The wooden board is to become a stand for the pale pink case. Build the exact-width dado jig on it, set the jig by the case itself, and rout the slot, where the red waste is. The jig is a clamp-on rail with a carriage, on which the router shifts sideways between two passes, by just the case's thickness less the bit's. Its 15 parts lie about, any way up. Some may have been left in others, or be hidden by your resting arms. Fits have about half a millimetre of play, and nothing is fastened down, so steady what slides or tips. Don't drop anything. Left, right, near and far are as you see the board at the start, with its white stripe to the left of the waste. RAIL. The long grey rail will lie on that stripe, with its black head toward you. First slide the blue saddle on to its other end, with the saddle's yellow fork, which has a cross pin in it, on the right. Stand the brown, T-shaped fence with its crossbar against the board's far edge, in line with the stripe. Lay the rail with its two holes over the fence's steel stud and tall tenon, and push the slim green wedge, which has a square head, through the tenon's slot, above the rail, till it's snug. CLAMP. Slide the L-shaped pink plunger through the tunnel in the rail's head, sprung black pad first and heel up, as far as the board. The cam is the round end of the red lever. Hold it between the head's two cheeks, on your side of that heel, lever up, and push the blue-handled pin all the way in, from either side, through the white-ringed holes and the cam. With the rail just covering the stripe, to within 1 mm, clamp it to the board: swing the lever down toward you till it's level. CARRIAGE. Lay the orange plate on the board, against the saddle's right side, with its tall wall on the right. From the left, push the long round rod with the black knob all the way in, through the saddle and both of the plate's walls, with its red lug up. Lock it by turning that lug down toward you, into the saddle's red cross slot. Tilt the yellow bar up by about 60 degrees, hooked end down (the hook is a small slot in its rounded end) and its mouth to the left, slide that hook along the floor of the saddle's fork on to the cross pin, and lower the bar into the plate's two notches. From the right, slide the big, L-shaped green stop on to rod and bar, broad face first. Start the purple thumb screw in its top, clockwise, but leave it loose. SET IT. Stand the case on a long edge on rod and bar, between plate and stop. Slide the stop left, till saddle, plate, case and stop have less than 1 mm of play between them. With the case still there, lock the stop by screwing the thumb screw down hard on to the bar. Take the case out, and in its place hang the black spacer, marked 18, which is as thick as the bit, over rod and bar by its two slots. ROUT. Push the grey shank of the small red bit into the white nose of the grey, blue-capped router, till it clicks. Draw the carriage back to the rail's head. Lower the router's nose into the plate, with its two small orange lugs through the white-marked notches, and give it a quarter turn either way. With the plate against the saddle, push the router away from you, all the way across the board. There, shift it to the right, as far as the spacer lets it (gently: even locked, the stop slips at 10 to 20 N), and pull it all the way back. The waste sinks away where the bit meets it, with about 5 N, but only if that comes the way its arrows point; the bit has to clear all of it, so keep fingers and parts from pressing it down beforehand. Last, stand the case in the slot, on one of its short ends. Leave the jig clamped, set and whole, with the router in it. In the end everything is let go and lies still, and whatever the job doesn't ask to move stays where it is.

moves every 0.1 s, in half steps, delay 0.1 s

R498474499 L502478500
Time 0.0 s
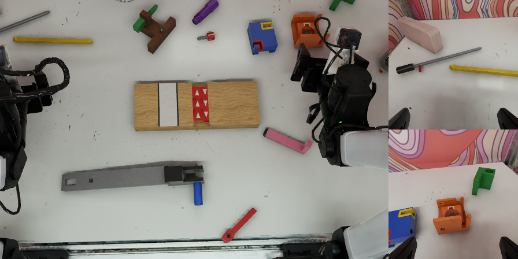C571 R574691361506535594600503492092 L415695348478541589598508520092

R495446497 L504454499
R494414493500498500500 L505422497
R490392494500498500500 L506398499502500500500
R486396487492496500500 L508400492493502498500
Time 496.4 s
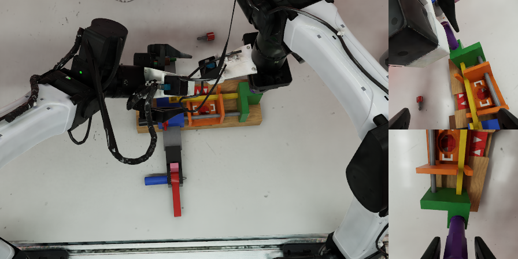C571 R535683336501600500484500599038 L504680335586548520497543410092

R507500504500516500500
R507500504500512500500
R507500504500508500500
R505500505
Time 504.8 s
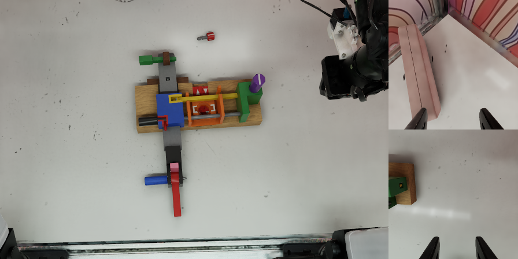C571 R571677331496599513598501518040 L395688399452574547567496574054

R512420507551502508500 L417522471500452510500
R514404499553522514500 L445524476496468509500
R508428500538520513500 L471526482494480508500
R498456507526514514500 L483526488494488508500
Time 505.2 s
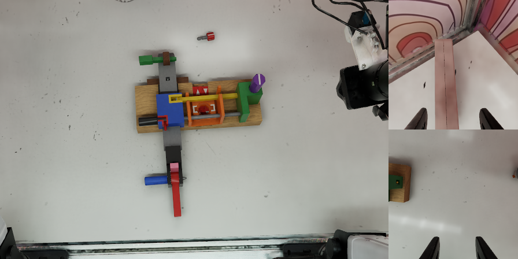C571 R576668328498595532598496520040 L385688396442572539551495586054

R487480514514506513500 L485526491494490508500
R485488516511502512500 L487526491491492506500
R485486516511502512500 L490526492493492506500
R487486515511502512500 L494518493495496503500
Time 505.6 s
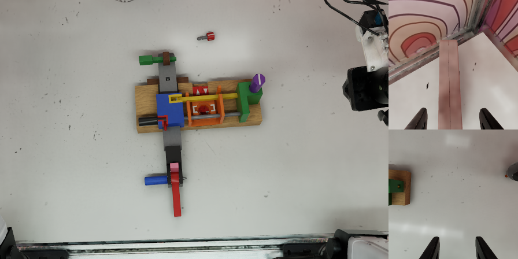C571 R577666328498593536599496516040 L384689396440571536548497587054

R489486513511500510500 L497504495
R492488508508500506500 L498494499
R495492503505500503500 L500496500
R498494500 L500496500
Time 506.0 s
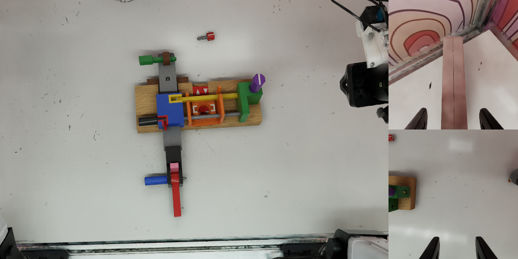C571 R575665330494592539599500515040 L383691395438571534547499588054

R500496498
hold
hold
hold
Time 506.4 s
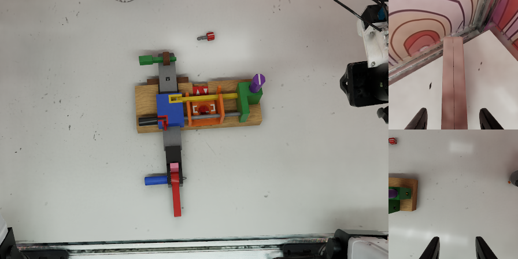C571 R575664330494591541599500515040 L383691395438571534547499588054

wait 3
L502496500
L502494501
L500494502
L501492504
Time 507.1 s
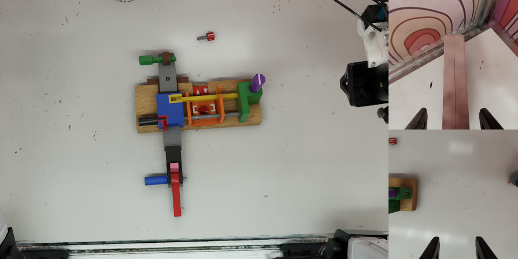C571 R575664330494591541599500515040 L383692395438571533547500588054

L501490504
L492502508
L483514514
L474524519502498500500
L468532520
L468540520
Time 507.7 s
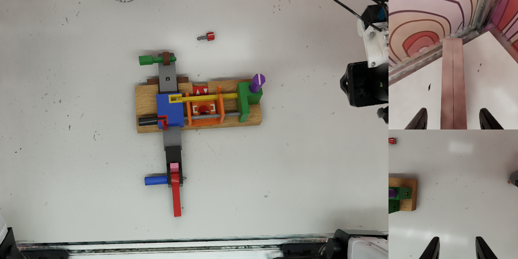C571 R575664330494591541599500515040 L382691396438570535547497588054

L476548512
L484552510492502500500
L484546512494502499500
L483542514
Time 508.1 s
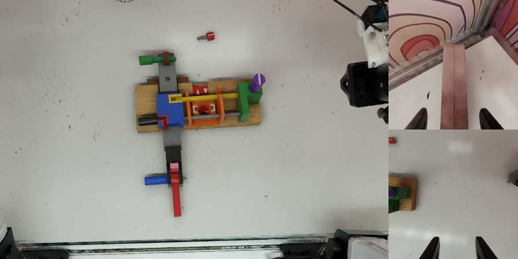C571 R575665330494591540599500515040 L379693397438570534546497589054

L480542511
L478544512
L480544511
L484540510
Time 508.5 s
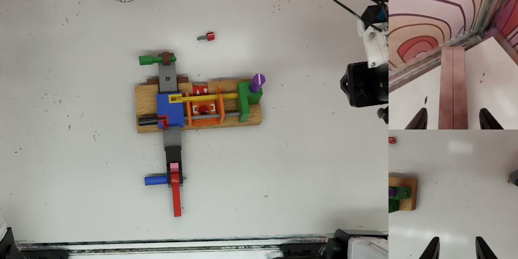C571 R575665330494591540599500515040 L377695399438570535546497589054

L489538507
L493532504
L493532506
L493532504
L493532504
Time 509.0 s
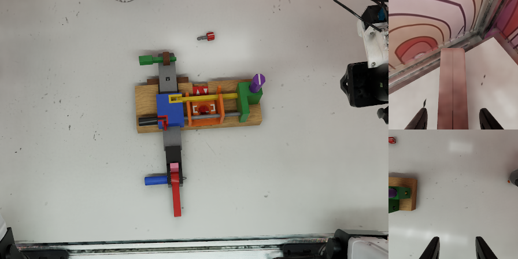C571 R575665330494591540599500515040 L376696399438570535546497589054

L494530501
L494520501
L496506501
L499494502
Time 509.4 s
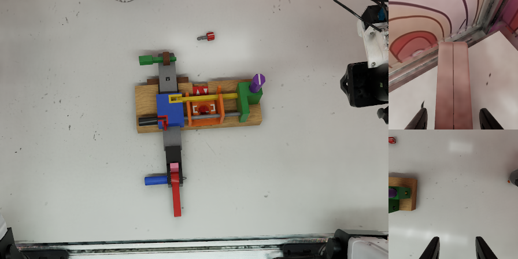C571 R575665330494591540599500515040 L375701399438571533546499589054

L500492502
L502494500
hold
hold
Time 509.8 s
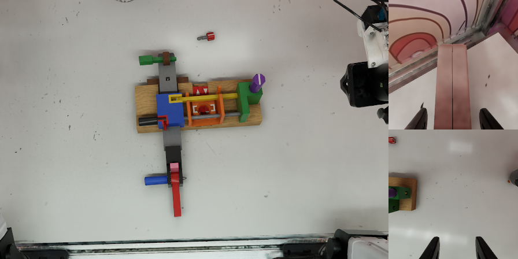C571 R575665330494591540599500515040 L375700400438571534546499589054

hold
L502498500500500500460
L502498500500500500460
L502498500500500500465
L501498498500500500470
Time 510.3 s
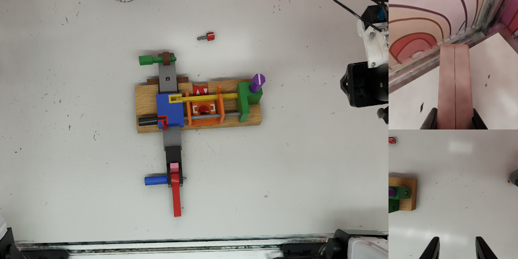C571 R575665330494591540599500515040 L375700400438571534546499589031

L501498498500500500470
L501498498500500500470
L501500498
hold
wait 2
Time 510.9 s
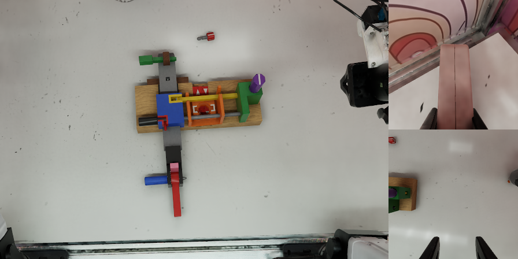C571 R575665330494591540599500515040 L375700400438571534546498589031

L501486498
L501472498
L523464501500504500490
L544458502500508500490
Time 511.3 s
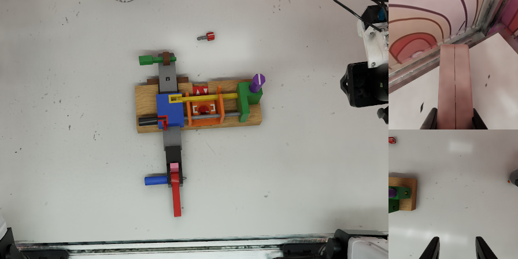C571 R575665330494591540599500515040 L375700400438571534546499589031

L560450502500512502490
L577440502502514501490
L598426497504520501490
L610414494506522501490
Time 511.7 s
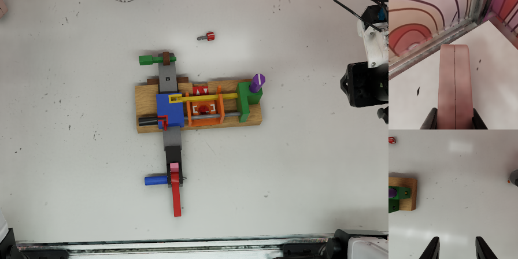C571 R575665330494591540599500515040 L384699399440572535551501586031

L621408483508526500490
L633404480511530501490
L636410467509532502490
L634414467511532501490
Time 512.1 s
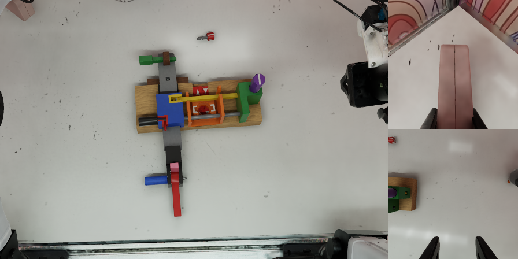C571 R575665330494591540599500515040 L404690394446573542563502577031

L629420456510532500490
L625424447510530500490
L620430434510532498490
L618432428512532497490
